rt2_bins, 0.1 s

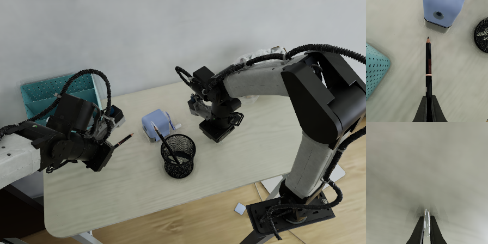R 248 -192 15, -3 -1 -100, 50 -86 -1, 9. L 239 114 87, 29 -34 -89, -77 -64 0, 6. Camera -122 2 740, 52 -13 -84, -23 -97 0

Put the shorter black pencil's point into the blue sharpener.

0 128 128 128 128 128 128 251 128 128 128 128 128 128 255
